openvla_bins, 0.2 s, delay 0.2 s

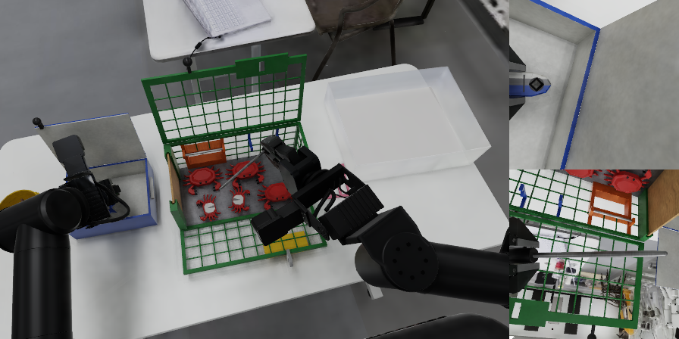R 31 -43 719, -51 -52 68, -26 -66 -70, 15. L -352 60 886, -22 2 98, 90 -38 21, 26. Camera 863, 0 -47 -88

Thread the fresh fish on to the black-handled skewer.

128 128 128 128 128 128 0 152 129 97 167 146 141 0
